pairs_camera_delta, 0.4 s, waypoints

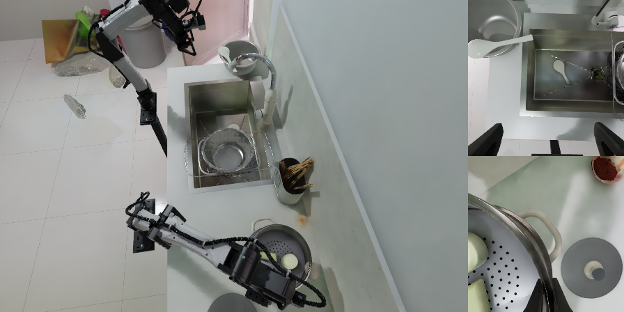R 107 390 725, 35 61 71, -41 78 -46, 10. L -181 -483 1085, 48 37 80, 16 85 -49, 94. Camera 1245, 0 -49 -87

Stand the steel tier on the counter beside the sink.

R: position x=-4 y=-12 z=-10 rotation rx=+0.6 ry=+0.3 rz=-1.3 grip=-10 | L: position x=+0 y=+0 z=+0
